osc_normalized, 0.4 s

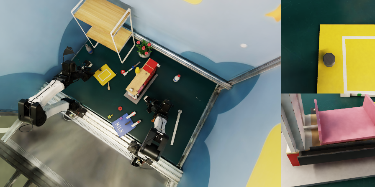R 335 -131 47, 18 89 -42, 98 -20 0, 0. L 297 328 82, 68 -18 -71, -26 -96 0, 39. Camera 183 -180 1007, 18 11 -98, 53 -84 1

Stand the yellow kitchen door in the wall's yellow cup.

[-0.002, 0.001, -0.007, -0.004, -0.003, -0.004, 1.00, 0.205, -0.042, -0.183, 0.006, -0.018, 0.008, 0.13]
